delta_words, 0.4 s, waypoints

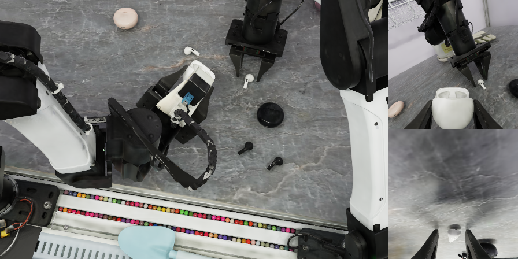R 103 678 450, -7 96 -26, 96 -1 -28, 37. L -1 599 377, 52 12 85, 76 39 -52, 49. Camera 695, 0 90 44, 100 0 0

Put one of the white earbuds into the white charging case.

R right 2 down 4 away 2 cw 1 open 1 L right 0 close 42
